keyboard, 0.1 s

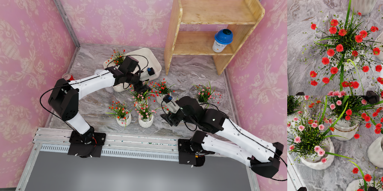R 123 715 308, -57 69 45, 61 -1 79, 64. L 36 733 481, 73 66 14, 18 1 -98, 65. Camera 902, 1 87 49, 100 -1 0

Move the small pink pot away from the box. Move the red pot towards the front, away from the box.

R> a4 f1 s2 q1 z3 L> r1
